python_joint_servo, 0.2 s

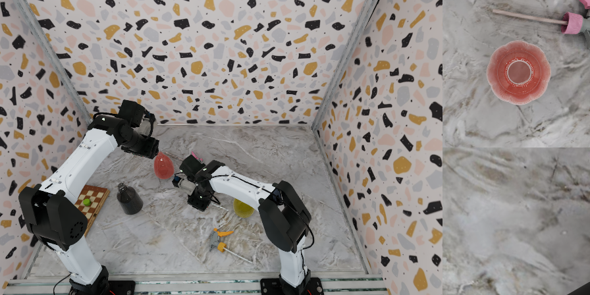R joints 47 110 85 -52 -4 -18, 274 5 78, 11 22 -97, 91 -42 1, 21. L joints -15 103 103 -64 0 2, 414 185 218, 42 -12 -90, -30 -95 -1, 60. Camera -129 -60 874, 65 -2 -76, -2 -100 1
right.servo_j([0.812, 1.925, 1.491, -0.910, -0.075, -0.310])
right.gripper.move(0.021)
left.servo_j([-0.268, 1.806, 1.799, -1.116, -0.001, 0.029])
left.gripper.move(0.060)

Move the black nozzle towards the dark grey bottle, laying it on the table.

right.servo_j([1.007, 2.008, 1.678, -1.072, -0.146, -0.527])
right.gripper.move(0.000)
left.servo_j([-0.284, 1.861, 1.774, -1.012, -0.007, -0.005])
